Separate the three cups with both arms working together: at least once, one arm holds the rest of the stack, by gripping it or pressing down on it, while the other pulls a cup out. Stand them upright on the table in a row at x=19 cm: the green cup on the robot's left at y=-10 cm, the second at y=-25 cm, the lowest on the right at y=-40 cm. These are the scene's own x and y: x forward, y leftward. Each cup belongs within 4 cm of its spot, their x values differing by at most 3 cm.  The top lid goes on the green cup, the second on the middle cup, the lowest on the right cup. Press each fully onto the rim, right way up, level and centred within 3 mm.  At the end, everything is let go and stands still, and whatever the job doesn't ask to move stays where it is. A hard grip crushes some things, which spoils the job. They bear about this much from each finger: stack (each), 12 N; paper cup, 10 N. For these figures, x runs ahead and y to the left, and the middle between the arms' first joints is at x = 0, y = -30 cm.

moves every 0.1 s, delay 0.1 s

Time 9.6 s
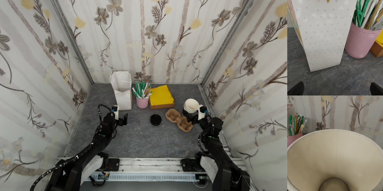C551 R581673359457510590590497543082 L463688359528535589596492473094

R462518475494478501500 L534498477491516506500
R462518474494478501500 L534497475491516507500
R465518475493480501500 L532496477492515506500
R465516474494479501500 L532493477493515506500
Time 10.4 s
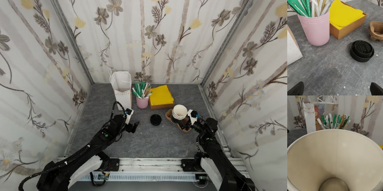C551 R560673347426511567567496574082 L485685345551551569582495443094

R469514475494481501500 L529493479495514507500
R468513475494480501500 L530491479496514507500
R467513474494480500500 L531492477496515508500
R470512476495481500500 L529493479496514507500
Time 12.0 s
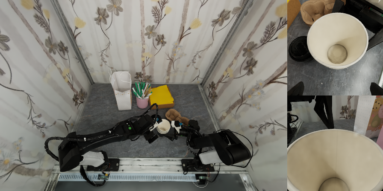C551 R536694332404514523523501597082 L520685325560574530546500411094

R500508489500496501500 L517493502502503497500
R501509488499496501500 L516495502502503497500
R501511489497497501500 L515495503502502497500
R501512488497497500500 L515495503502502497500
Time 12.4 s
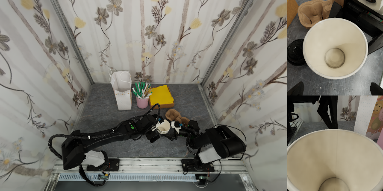C551 R536695332403513522522498597082 L523686326560574530545500411094

R501511489497497500500 L516495503502502497500
R501508489497497500500 L514494502502502497500
R501508489496497500500 L511492502502502497500
R501508489496497500500 L509491501502502497500
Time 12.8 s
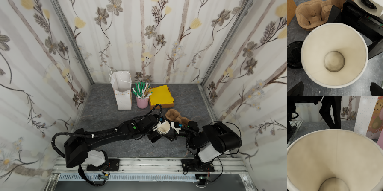C551 R536696332403512522522497597082 L525687327560574529544500410094

R501508489496497500500 L508491501502502497500
R501509489495497500500 L508491501502502497500
R501507490496498500500 L508491500502502497500
R501503494497499500500 L507492500
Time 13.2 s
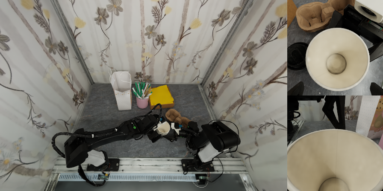C551 R536698331403513520521499598082 L526687327561573530544500410094

R500501497 L505495499
L503499499
hold
hold
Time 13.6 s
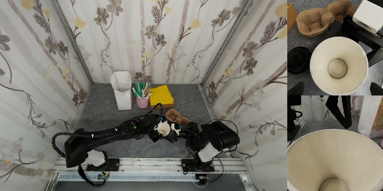C551 R536698330403513520520500598082 L527685327563572530543500410094

hold
hold
hold
L506500502
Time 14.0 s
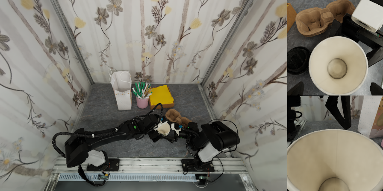C551 R536698330403513520520501598082 L528685327563572530543500410094

L513500505
L512500505
L512500506
L510500505
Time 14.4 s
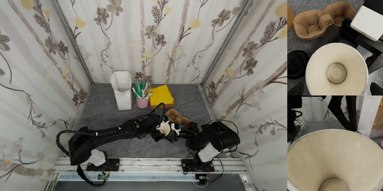C551 R536698330403513519520501598082 L531685328563572529542500409094

L511500506
L508501504
L506501504
L506500505
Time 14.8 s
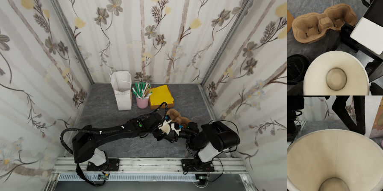C551 R536698329403513519520501598082 L534686329563572529542500409094

L508500506
L508501506
L506501505
L503501503
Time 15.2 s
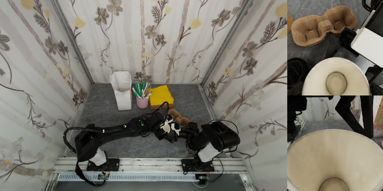C551 R536698329403513519520501598082 L537686330563572529542500409094

L501500502
hold
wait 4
L499500501499499500491
L499500501499499500491
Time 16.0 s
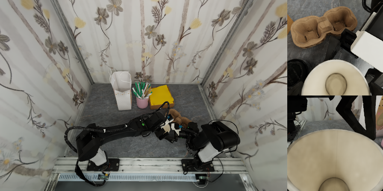C551 R536698330403513520520501598082 L537686331563572529542500409092

L500500501499499500495
L499501500
hold
hold
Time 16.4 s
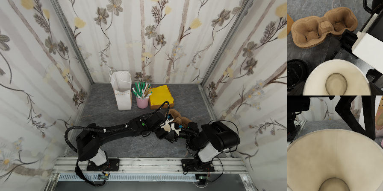C551 R536698330403513520520501598082 L537686331563572529542500409088

L498493500500500499500
L497486500501500498500
L495478499501500496500
L493471499501500494500
L490465498502500493500
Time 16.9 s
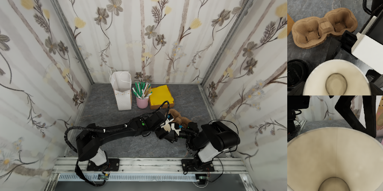C551 R536698330403513520520501598082 L537684331563571530542500409088

L490462497502500492500
L490463498501500494500
L491464499500500496500
L492460499499500501500
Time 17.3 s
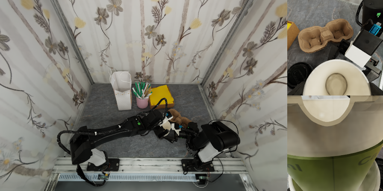C551 R536698330403513520520501598082 L536674330568566531542499409088

L492457499498500504500
L492460498498500507500
L491472497497500511500
L489497496496500513500
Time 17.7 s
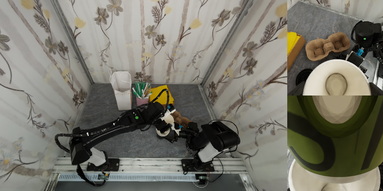C551 R536698330403513520520501598082 L537656331570564532543499410088

L488512496496501512500
L487518496497500510500
L490513498498500506500
L493508499499501504500
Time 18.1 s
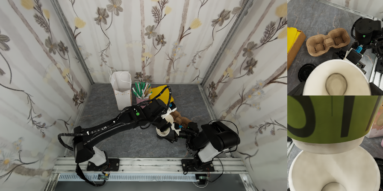C551 R536698330403513520520501598082 L535656330565570530543499410088

L495506500500501503500
L496506499
L498504499
L498503500
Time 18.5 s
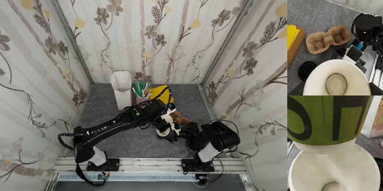C551 R536698330403513520520501598082 L535657330563572529542499409088

L499503500
L499503500
L499502500
hold
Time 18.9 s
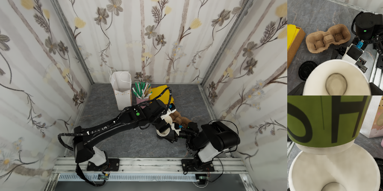C551 R536698330403513520520501598082 L534657330563572529542500409088

hold
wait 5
L491499501500497500500
L482499501500495500500
L468497501500491499500
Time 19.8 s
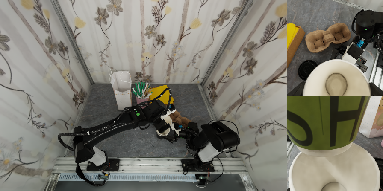C551 R536698330403513520520501598082 L533659330562573529542500409088

L458493502501488498500
L461491502501488498500
L460496502500488498500
L459503502499487499500
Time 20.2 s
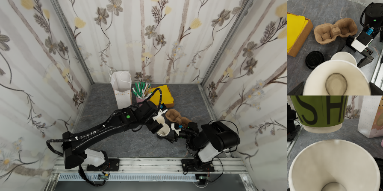C551 R536698330403513520520501598082 L522657330560572535549501413088

L456509502499487500500
L457511502500487500500
L458514502500487499500
L460518502500488499500
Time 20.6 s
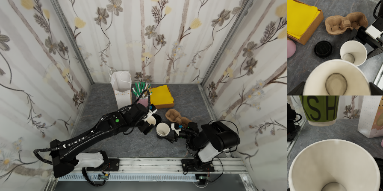C551 R536698330403513520520501598082 L509661330556572541559501419088

L462519503500488498500
L464518503501489497500
L466516504502489497500
L467516504502489497500
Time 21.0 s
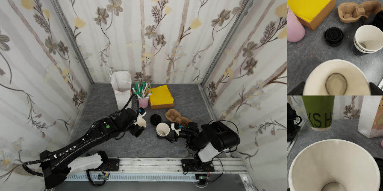C551 R536698330403513520520501598082 L495669330550573546567500426088

L467516504502490497500
L467517504502490497500
L467518503502491497500
L468518501502492497500
